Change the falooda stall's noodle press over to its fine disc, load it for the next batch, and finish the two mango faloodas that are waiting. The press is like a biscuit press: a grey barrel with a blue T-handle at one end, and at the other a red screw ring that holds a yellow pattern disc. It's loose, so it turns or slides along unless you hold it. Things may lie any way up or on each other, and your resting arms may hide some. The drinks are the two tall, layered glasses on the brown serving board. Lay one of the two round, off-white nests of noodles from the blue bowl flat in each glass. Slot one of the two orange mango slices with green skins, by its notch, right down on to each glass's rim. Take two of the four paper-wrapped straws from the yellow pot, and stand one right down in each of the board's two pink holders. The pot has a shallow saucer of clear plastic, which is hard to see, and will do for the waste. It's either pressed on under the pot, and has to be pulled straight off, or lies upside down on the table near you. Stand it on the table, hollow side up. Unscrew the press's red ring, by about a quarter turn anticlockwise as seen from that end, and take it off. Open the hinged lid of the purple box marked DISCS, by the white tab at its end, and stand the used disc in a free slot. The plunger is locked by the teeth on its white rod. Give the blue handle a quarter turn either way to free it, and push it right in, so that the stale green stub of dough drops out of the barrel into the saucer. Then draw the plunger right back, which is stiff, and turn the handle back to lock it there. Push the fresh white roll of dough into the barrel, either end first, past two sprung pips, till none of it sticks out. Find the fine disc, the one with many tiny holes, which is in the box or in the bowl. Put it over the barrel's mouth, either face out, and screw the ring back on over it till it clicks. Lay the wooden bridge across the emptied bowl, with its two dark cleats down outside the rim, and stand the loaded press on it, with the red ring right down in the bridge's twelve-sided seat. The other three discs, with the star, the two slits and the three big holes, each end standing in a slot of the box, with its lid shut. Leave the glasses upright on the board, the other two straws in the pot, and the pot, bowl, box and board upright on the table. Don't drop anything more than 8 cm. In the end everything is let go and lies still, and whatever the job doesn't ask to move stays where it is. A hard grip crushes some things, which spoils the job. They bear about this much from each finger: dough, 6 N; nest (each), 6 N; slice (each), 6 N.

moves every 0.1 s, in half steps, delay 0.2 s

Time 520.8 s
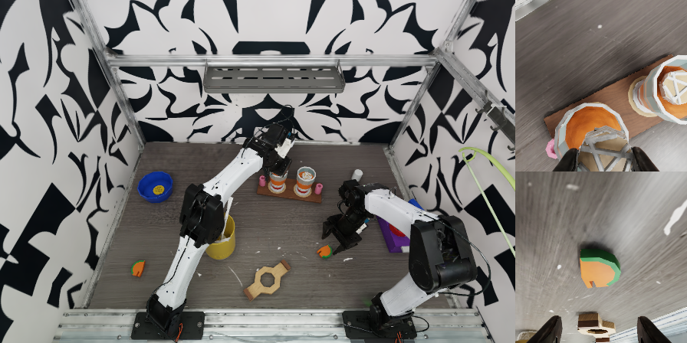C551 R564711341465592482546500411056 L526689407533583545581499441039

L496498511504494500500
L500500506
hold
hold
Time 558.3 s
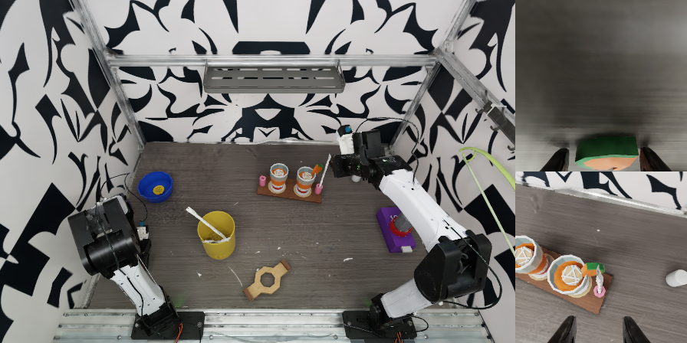C551 R569666393483570569597500524035 L408723324501592460600500504049

hold
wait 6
R538518476484508498500 L497480503503496503500
R578534452468518494500 L493462506504492506500
R617536429457530494500 L492440563526494521500
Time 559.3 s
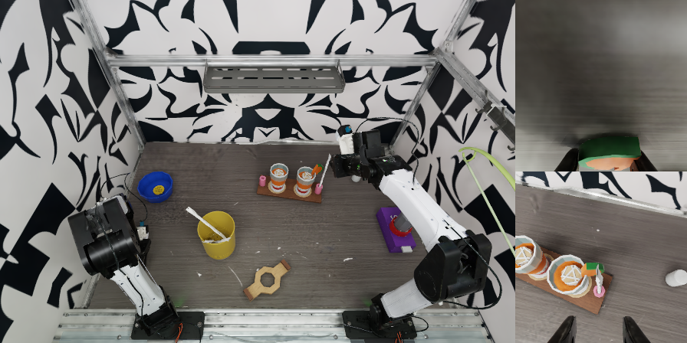C551 R569666393483571569597500523035 L408723324502592460600500505037

R634528414455536495500 L489422623548500537500
R632516396456538497500 L503424669567504542500
R625510382457538500500 L513434686575502539500
R613500369458538502500 L527460684576498531500
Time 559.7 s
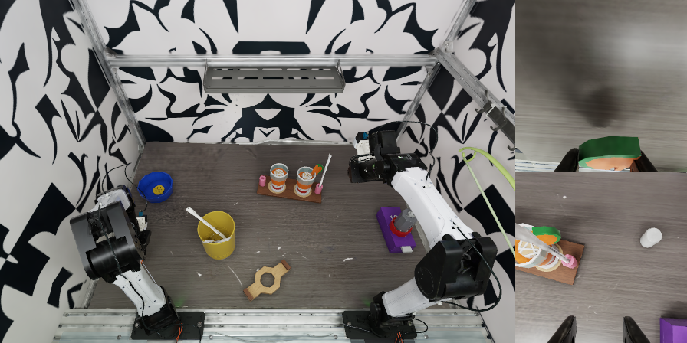C551 R587672386495583556600500508035 L408715334493596472600509504037

R604494365459540505500 L536474685576498526500
R587496369463538507500 L552476682577498518500
R574502375465536507500 L562474683578498514500
R551518389468530509500 L575470673578496505500
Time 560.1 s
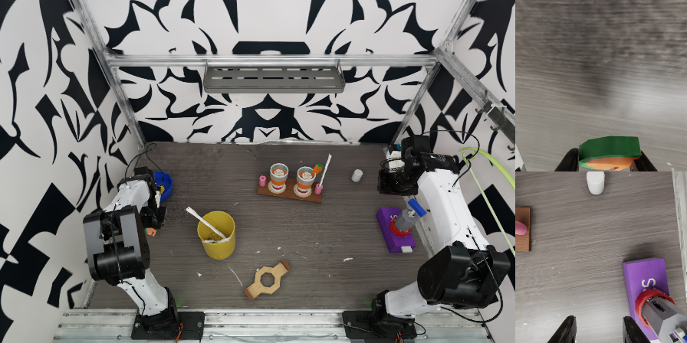C551 R607673370506592538599500485035 L415711358479598503598521503037

R535532402468524509500 L587468664575496500500
R517536421475518509500 L600466653572498492500
R507538434477512508500 L608462643571498490500
R499522454485508505500 L619452628571500483500
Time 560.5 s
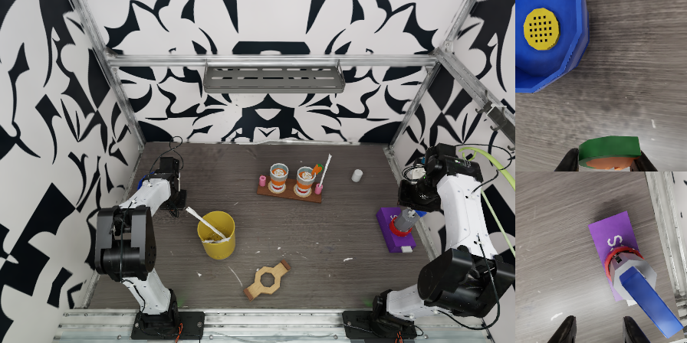C551 R618675357508597524595500468035 L430709380479591534598520506037

R496508468492504503500 L627444618571500479500
R495502474495504502500 L635434604570500472500
R494502476495502502500 L640428597567502467500
R494502476495502502500 L643424579564502463500
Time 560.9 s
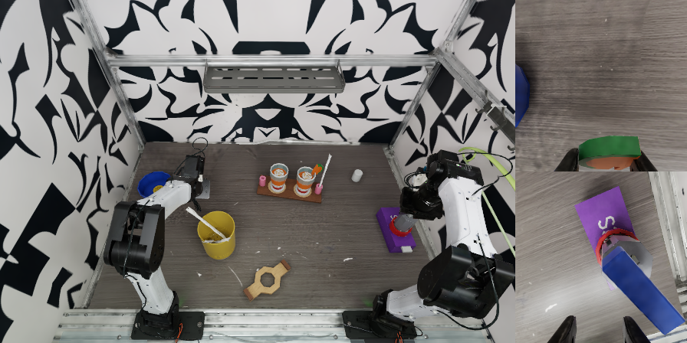C551 R619679353507598518594500466035 L451705395488580559599511505037

R494502476495502502500 L645420567563504461500
R496502479 L645420548558506459500
R497502486 L643418536554508457500
R499502493 L626422525547506459500
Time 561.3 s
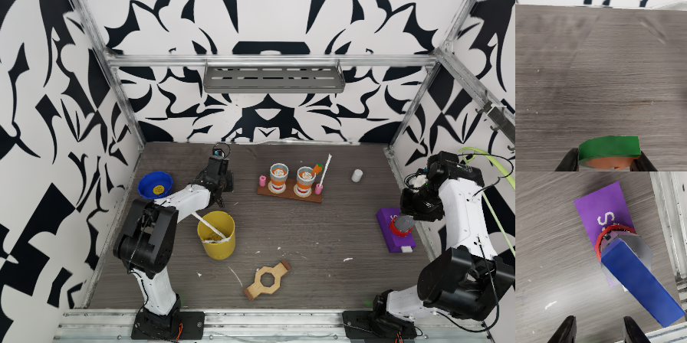C551 R618679351506598517594500465035 L475699403504565576600494500037

L612424517542506459500
L591436511535504467500
L578446504529504471500
L549458507523500479500
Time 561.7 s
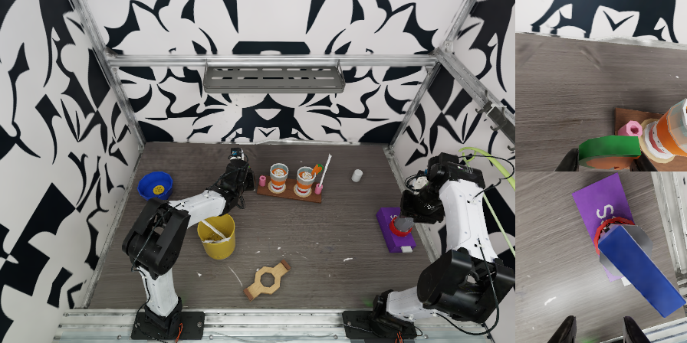C551 R618679350506599516594500465035 L496692403520550584597478490037

L525466512519498484500
L506472517517496490500
L502474516516496491500
L502476516514496493500
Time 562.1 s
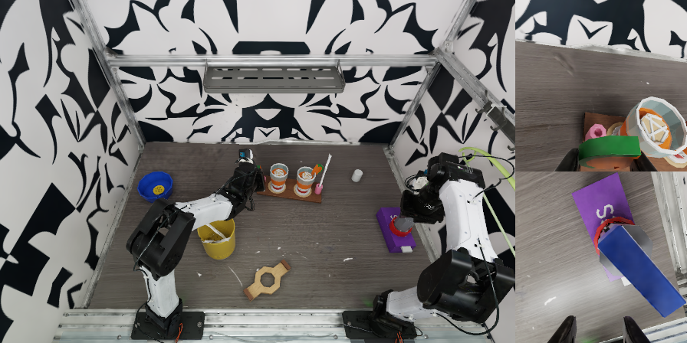C551 R618679350506599516594500465035 L504689402526544586595472485037

L502476516514496493500
L503476514514496493500
L502478512511496494500
L501482507509498495500
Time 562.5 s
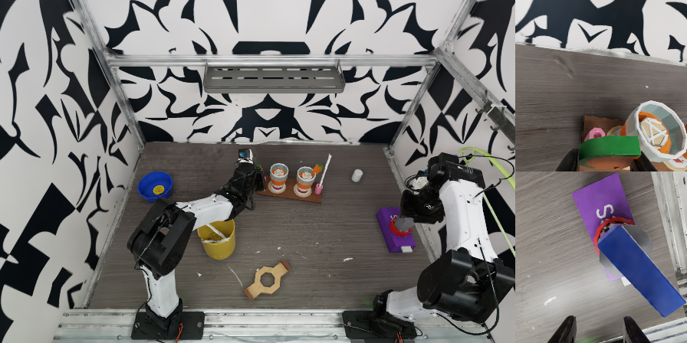C551 R618679350506599516594500465035 L504689403526542587595471486037

L500490504
L502496501
hold
L501504498
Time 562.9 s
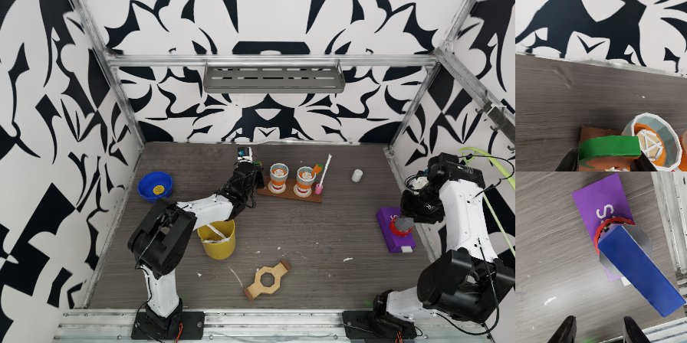C551 R618679350506599516594500465035 L504686404526537589594469486037

L498504499
L498504499
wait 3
L534508496497532503500
L565512494494564504500
L573508501498580506500
L572494509503584503500
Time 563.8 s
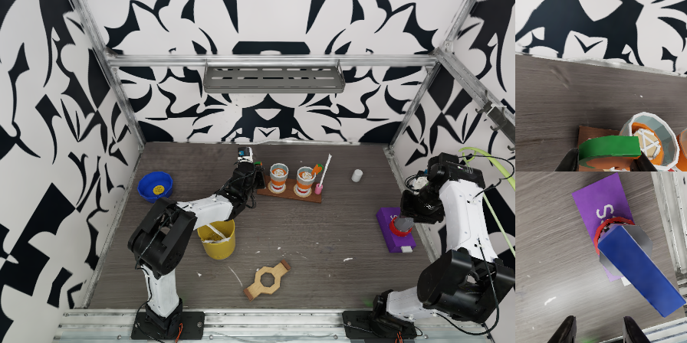C551 R618679350506599516594500465035 L506687404530538587593469481037

L559478509509574499500
L550470505512566498500
L537472500510552497500
L525476502510540497500
